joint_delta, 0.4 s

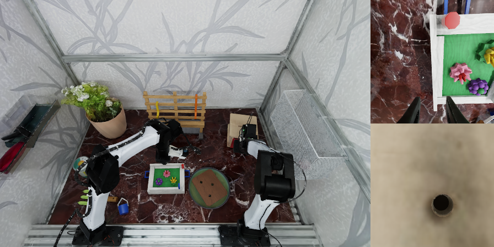R joints -7 103 58 -17 0 1, 412 -363 44, 48 -8 -87, -16 -99 0, 47. L joints -40 122 105 -75 -1 50, 312 43 98, 0 4 -100, -100 1 0, 31. Camera -111 -71 898, 63 1 -78, 0 -100 -1

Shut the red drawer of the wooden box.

R494479521498500498499 L500499501498508502499
